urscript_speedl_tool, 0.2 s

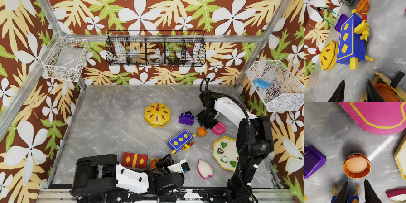R 291 812 463, 0 100 -1, 63 -1 -78, 23. L 89 813 284, 34 44 83, 42 72 -56, 34. Camera 888, 0 78 63, 100 0 0

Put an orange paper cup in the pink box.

speedl(in_tool([0.001, -0.001, 0.009, 0.02, 0.01, 0.00]), a=5) # right
rq_move(193) # right
speedl(in_tool([0.000, 0.000, 0.000, 0.00, 0.00, 0.00]), a=5) # left
rq_move(160) # left
